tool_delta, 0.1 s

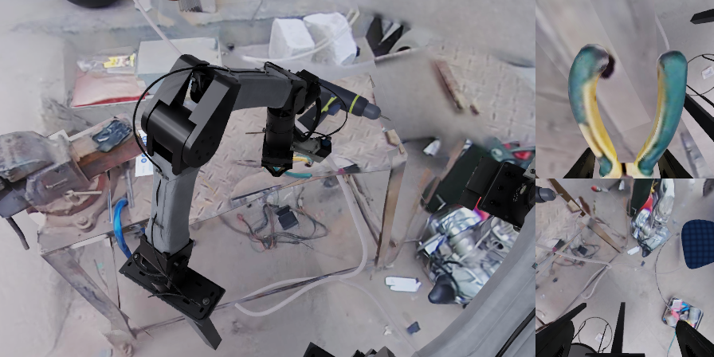R 330 473 246, 23 88 41, 85 2 -52, 92. L 23 753 509, -2 100 -2, -10 -2 -100, 57. Camera 771, 0 85 53, 100 0 0

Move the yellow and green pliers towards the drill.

R500500500 L502499499501501500465
